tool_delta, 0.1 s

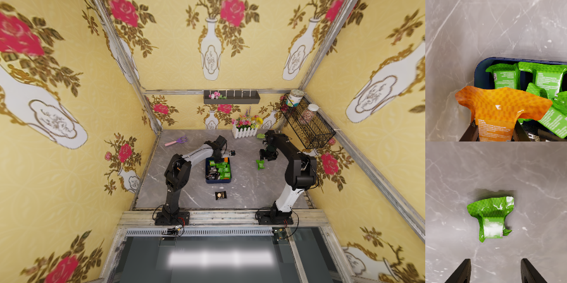R 367 785 482, 1 100 3, 100 -1 -6, 48. L 53 794 495, 29 93 25, 9 23 -97, 32. Camera 882, -1 77 64, 100 1 0

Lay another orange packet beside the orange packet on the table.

R500500500500500500501 L506496484504504500497
